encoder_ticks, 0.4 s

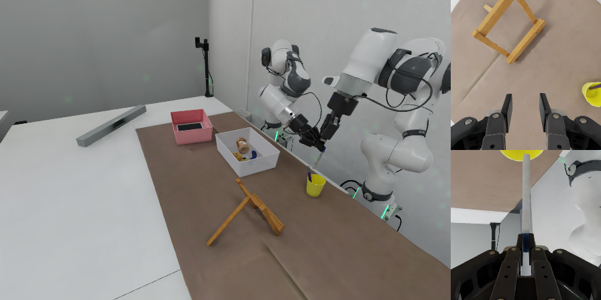R joints 34 16 23 -102 63 133 85, 293 279 241, -35 77 -54, -92 -38 5, 10. L joints 13 -36 -13 -127 -14 110 55, 442 383 354, 31 -7 -95, -71 -68 -19, 34. Camera 1005 826 727, -38 -76 -53, -90 44 0
2438,2234,2310,888,2769,3564,3016,10,2192,1635,1903,601,1890,3299,2670,34

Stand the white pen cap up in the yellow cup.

2450,2274,2329,891,2819,3614,2939,0,2192,1635,1903,601,1890,3299,2670,35
